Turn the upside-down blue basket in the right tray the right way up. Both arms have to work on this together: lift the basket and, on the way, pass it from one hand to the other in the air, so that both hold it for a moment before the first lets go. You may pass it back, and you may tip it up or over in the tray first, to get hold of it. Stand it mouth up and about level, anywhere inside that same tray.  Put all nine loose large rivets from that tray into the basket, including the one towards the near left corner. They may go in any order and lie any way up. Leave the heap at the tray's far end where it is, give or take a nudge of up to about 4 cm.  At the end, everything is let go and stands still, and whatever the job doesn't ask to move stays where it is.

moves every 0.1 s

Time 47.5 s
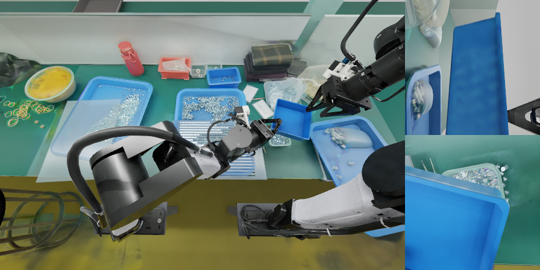C565 R584593310477597503595523479045 L562604307586502551501400502029

hold
hold
hold
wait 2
R501507495500506500500
R501514491500512500500
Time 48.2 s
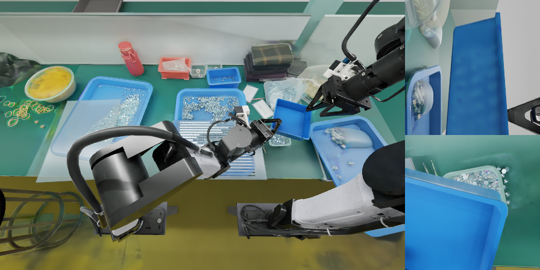C565 R584594310476597504594524478045 L562604307586502552502400501029

R500513489499512500500
R497509488499512500500
R496508491501510499500
R496509491501510499500
R496509492500508500500
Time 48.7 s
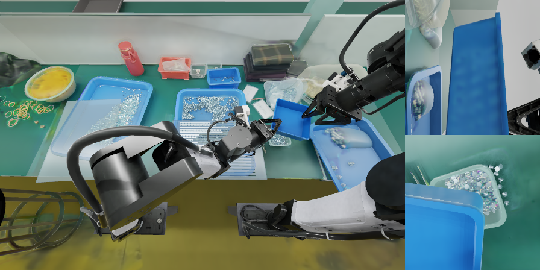C565 R584600308477597505591524467044 L562604307586502552502400501029

R496507494500506500500
R496507496500504500500
R495506496
R495506496
R495505496
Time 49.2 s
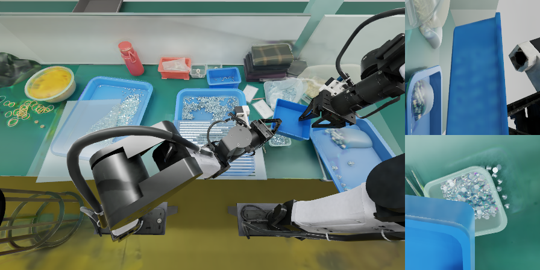C565 R584604308476597505590524464044 L562604307586502552502400501029

R495502496
R495500496
R495498497502501499460
R495498497502501499460
R495498497501501499480
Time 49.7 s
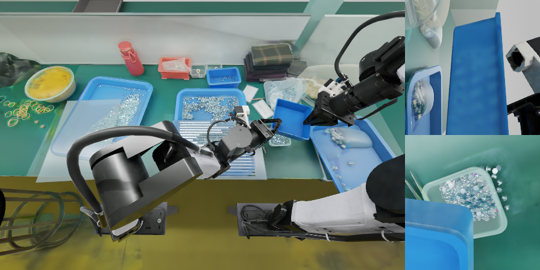C565 R584604308476597505590524464004 L562604307586502551502400501029

R495498497
R496498497
R497498498
R497499499
R497499499
